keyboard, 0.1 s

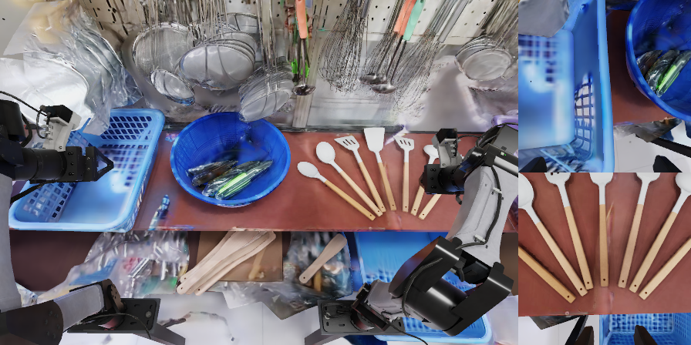R 435 620 398, 4 87 50, 100 -4 -3, 32. L -352 534 374, 28 79 54, 96 -26 -11, 79. Camera 825, 1 83 56, 100 -2 0

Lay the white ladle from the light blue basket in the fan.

R> x1
